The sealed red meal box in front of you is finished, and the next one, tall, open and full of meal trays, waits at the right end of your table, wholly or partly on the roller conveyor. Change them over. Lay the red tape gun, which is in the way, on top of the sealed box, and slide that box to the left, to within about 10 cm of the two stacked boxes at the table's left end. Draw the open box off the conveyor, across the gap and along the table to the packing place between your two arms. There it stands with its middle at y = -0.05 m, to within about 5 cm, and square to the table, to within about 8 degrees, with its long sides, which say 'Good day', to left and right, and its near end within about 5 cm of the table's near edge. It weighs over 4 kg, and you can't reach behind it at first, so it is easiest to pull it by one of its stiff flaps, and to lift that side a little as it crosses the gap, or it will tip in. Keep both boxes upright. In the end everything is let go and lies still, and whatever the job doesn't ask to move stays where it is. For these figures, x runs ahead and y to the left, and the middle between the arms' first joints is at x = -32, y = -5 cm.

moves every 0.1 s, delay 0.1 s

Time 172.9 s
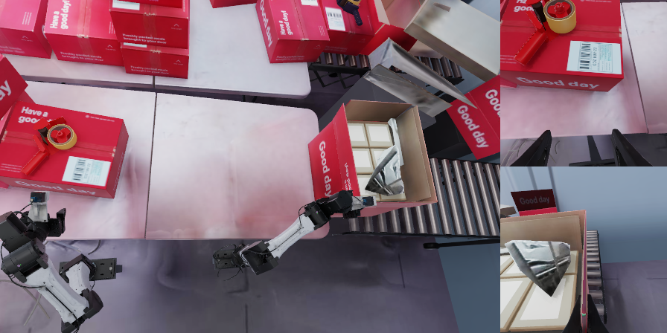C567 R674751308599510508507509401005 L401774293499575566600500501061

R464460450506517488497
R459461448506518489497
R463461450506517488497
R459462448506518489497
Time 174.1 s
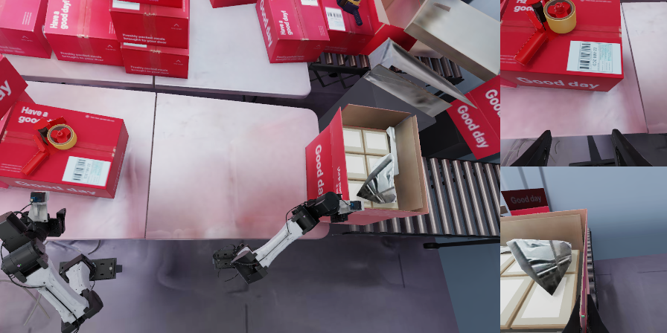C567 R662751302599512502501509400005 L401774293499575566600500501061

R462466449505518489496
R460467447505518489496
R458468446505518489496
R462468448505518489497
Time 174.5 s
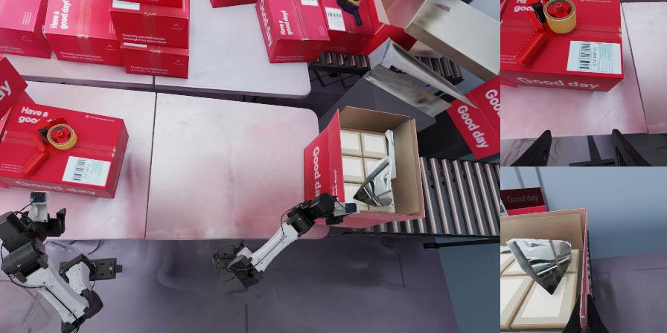C567 R657751299599512499498509400005 L401774293499575566600500501061

R460469447504518489496
R460471446504518490496
R457472446504518490497
R456474444503518490496
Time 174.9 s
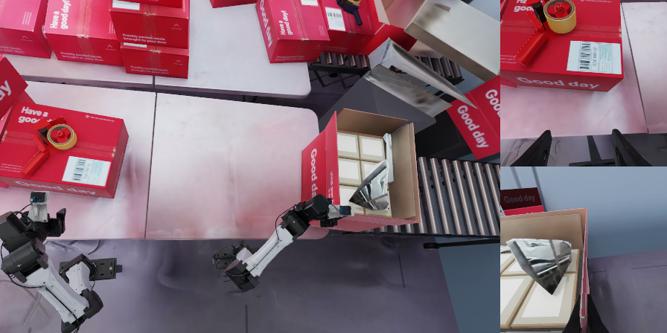C567 R651752296599512497496509400005 L401774293499575566600500501061

R455475443502518491496
R456477443502519491496
R458478444501519492496
R459480445501518492496
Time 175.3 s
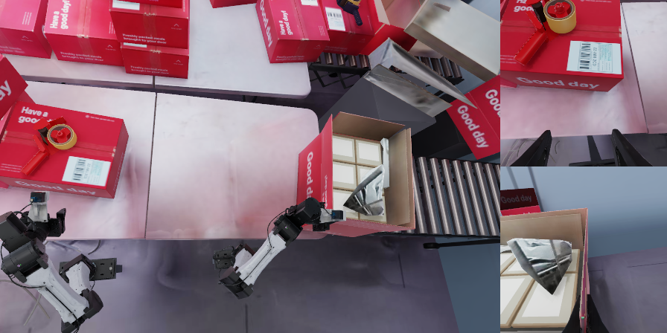C567 R643751292599512495494509401005 L401774293499575566600500501061

R468479449501518492496
R469480450500517492496
R471481451500517492496
R472481452500517492496
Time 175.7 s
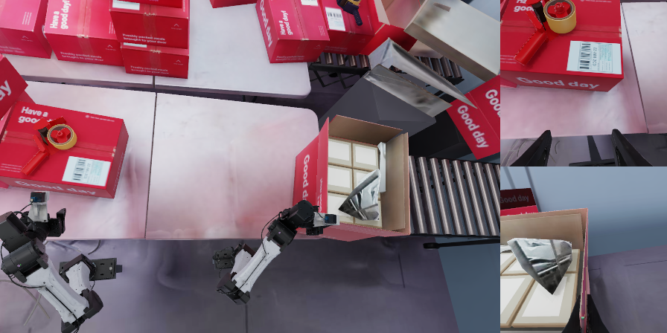C567 R637751288599512493492509401005 L401774293499575566600500501061

R475481454500517493496
R477481455500517493496
R478482456499517493496
R477482456499517493496
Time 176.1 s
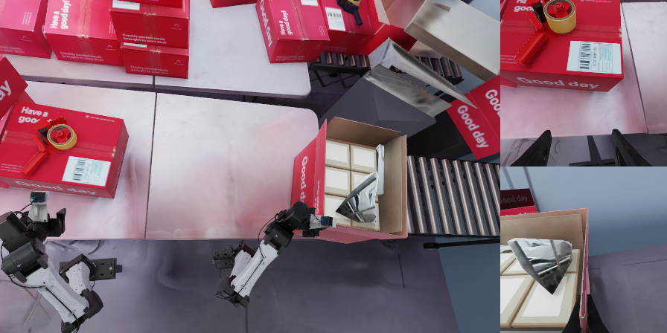C567 R634752286599512492491509401005 L401774293499575566600500501061

R476482455499516493496
R476483453499516493496
R479483455499516493496
R482483458498516493496
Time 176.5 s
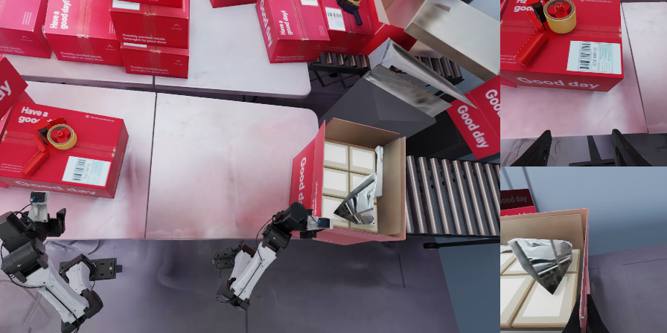C567 R631752284599512492491509401005 L401774293499575566600500501061

R485482461499516493496
R487482463499516493496
R488482463499516493496
R488482463499516493496
R488482463499516493496
R487482463499516493496
R487482463499516493496
R489497466495514496496
R490510468492512499496
R491520470490511501496
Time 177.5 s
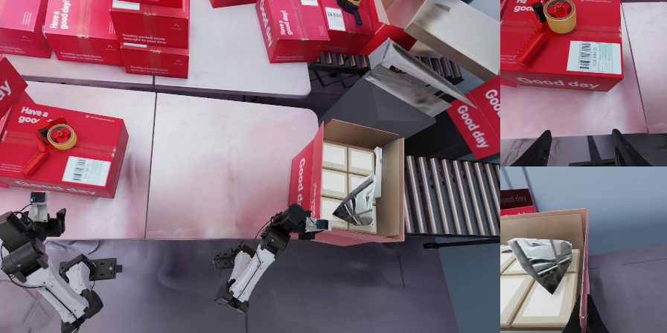C567 R630752283599512492491509401005 L401774293499575566600500501061

R491521471489510502496
R493526478487509505496
R496530483486509507496
R497533487485508508496
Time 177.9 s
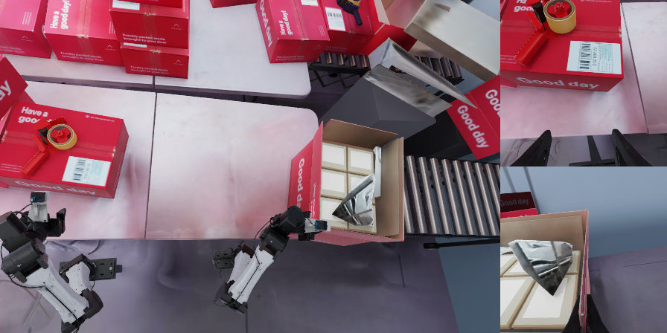C567 R630752283599510493492510401005 L401774293499575566600500501061

R498535489484508509496
R499537491483507510496
R500538493483507511496
R501540495482507511496
R502542497481506512496
R502544499480505512496
R503544500480505513496
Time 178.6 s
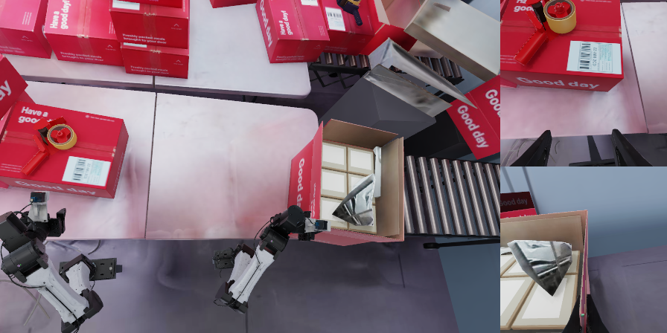C567 R630752283599510492491509401005 L401774293499575566600500501061

R503544499480505513496
R502544499481505512496
R502543498481505512496
R502544499481504512496
